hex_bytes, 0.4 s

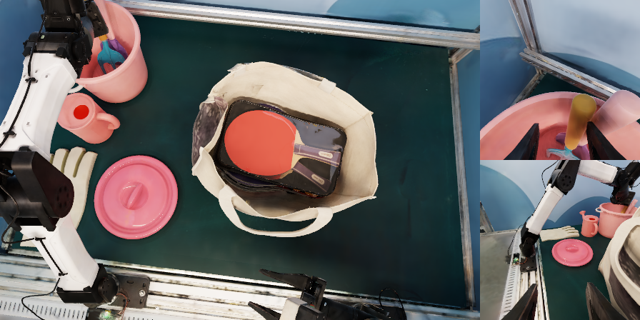R 42 536 -81, -91 18 36, 36 0 93, 50. L -363 611 502, -32 57 76, 92 1 39, 49. Camera 803, 1 97 25, 100 -1 0

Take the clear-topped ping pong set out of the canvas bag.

8008008008008008007BF8477E67578057E680B7BF
